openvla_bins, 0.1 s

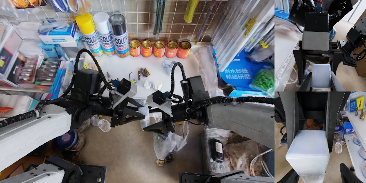R 34 98 489, -92 25 31, 3 -74 67, 70. L 13 66 443, 97 19 17, -1 71 -71, 29. Camera 549, -3 -46 -89

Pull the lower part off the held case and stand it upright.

128 128 128 128 128 128 190 128 128 128 128 128 128 0
